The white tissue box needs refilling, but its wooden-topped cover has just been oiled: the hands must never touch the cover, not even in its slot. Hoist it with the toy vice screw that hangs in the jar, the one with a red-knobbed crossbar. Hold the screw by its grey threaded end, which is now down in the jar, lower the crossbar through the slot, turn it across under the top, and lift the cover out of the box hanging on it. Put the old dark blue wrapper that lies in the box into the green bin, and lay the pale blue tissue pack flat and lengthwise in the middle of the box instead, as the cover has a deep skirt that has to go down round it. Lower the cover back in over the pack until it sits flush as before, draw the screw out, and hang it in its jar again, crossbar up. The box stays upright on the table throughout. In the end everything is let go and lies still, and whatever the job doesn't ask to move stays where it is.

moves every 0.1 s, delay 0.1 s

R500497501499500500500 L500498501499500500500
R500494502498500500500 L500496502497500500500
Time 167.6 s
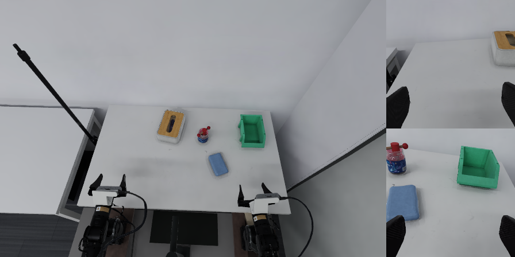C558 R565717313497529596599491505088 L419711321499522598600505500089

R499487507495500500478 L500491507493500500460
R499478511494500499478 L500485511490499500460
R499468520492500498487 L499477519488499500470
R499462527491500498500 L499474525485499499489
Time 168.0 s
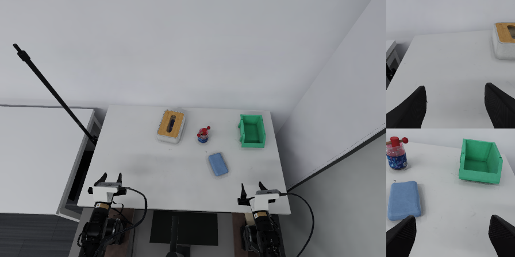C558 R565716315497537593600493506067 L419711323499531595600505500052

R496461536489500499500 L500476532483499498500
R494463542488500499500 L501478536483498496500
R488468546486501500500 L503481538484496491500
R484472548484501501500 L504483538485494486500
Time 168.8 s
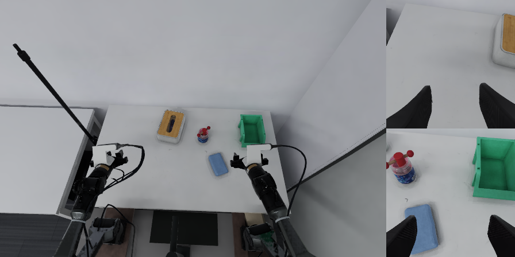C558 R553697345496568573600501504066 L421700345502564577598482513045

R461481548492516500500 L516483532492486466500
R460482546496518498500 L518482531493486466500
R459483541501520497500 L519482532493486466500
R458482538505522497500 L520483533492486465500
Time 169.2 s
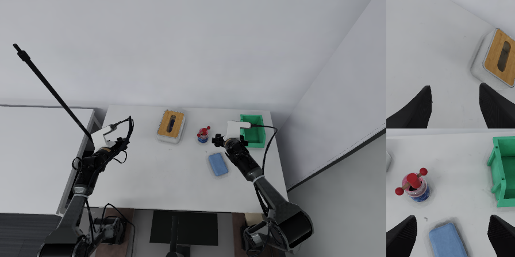C558 R537696361504575566599504490066 L425698356511570570585457530045

R461484532508523497500 L522482534492487465500
R466484528511523497500 L523481534492488465500
R480490522511521497500 L524480534492489464500
R491492519511519496500 L525479534492489464500
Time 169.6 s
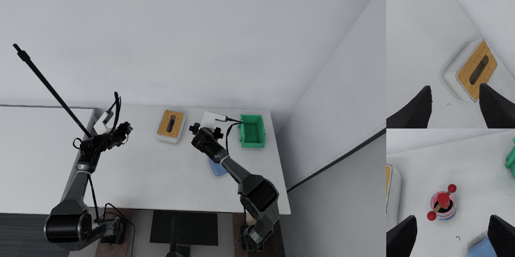C558 R515701374518573566595504470066 L431697371525572564557435551045

R508498516509515495500 L526477533492490463500
R519500514508512494500 L527475533492491463500
R527497512506510493500 L527474532492492463500
R529494512506508493500 L528471532492493462500
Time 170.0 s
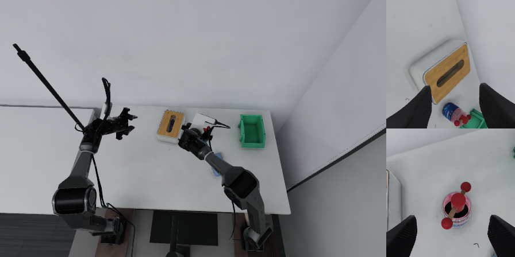C558 R511713379525572565592503460066 L435697385540569560524429566045

R530487509505506493500 L528469530491494461500
R529480507506506494500 L528466529492495461500
R527472504507505494500 L527464527492497460500
R525468503507505494500 L527460526493498460500
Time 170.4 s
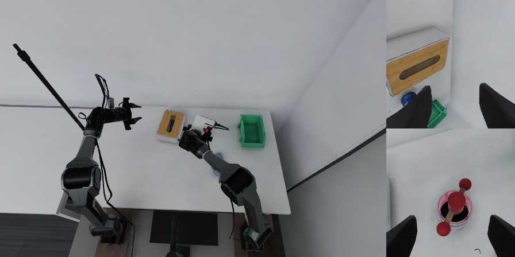C558 R513719381527573563591502459066 L439699400555561558490436576045

R525466502507505494500 L526457523493500459500
R525465502507505494500 L525453521493501459500
R525464502507504495500 L523450517494503459500
R525463502507504495500 L522447514495504459500
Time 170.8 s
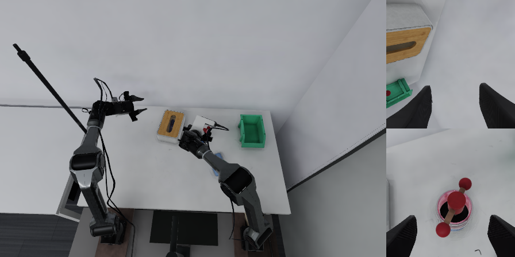C558 R513719381527573563591502459066 L441701414568547557462456581045

R525463501507505494500 L521445507498506463500
R525463501507505494500 L521442501500507467500
R525463501507505494500 L520439493503508474500
R525463501507505494500 L520436488505509479500
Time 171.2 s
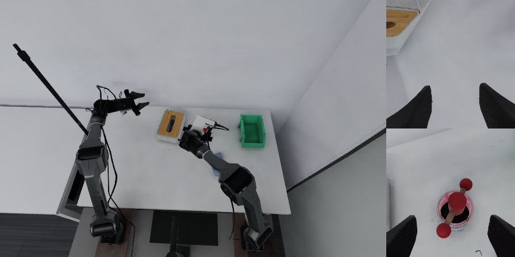C558 R513719381527573563591502459066 L441704422576533557448477582045

R525463501507505494500 L519435483507509484500
R525463501507505494500 L520435479508510487500
R525463501507505494500 L520435477508510489500
R525463501507505494500 L520436477508510490500
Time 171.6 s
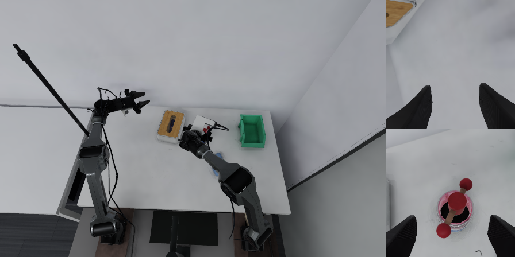C558 R513719381527572564591502459066 L441704424577530557447481582045

R523466500506504495500 L519436477509509490500
R518473499505504497500 L519437477509509491500
R512485498502503497500 L519437477509510491500
R508493498501502498500 L519437477509510491500
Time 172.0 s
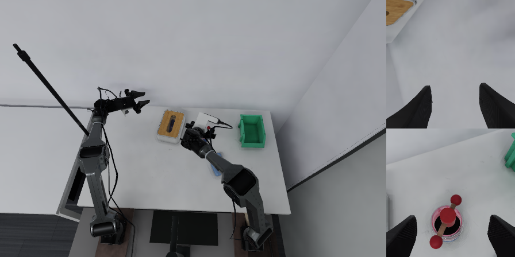C558 R517712382530568566590502457066 L441703424577529557447481582045

R507494498 L519437477509509491500
R507494498 L519437476509509491500
R507494498 L519438476509509491500
R507494498 L519437476509509491500
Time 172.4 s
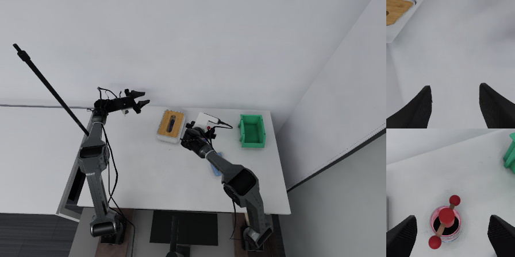C558 R517712382531568566590501457066 L441704424577529556447482583045

R506494499 L519436477509509491500
R506494499 L519435477509509491500
R506494499 L519435477509509491500
R506495499 L519435477509509491500
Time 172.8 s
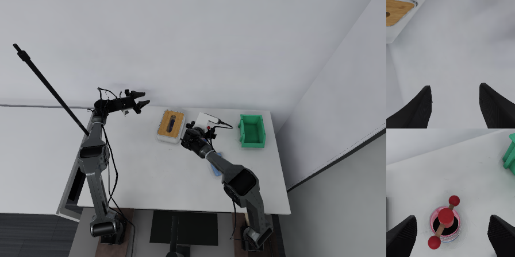C558 R517712382531568566590501457066 L441704424577530556447482583045

R506495499 L519435477509509491500
R506495499 L519435477509509491500
R505495499 L518439478509509492500
R505496498 L515449481508508494500
R505496499 L511466486505506496500
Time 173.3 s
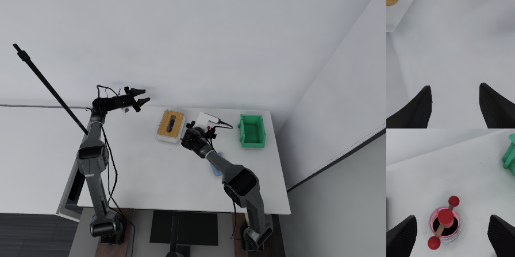C558 R517711382531568566590501457066 L444695422580524555449481584045

R505496499 L508478489503504497500
R505496499 L507481490503504497500
R505496499 L507482490503504497500
R505496499 L507482490503504497500
R504496499 L507482490503504497500
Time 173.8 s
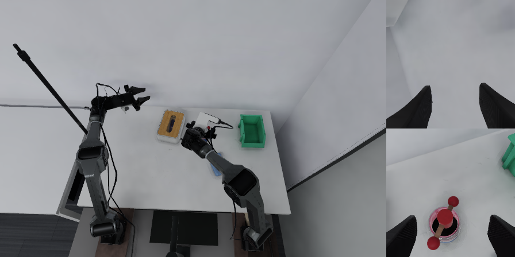C558 R518711382531568566590501457066 L444692421581522554449480584045

R503498499 L507482490503504498500
R502499499 L507482490503504498500
L507482490503504498500
L507482490503504498500
R500503500 L507482490503504498500
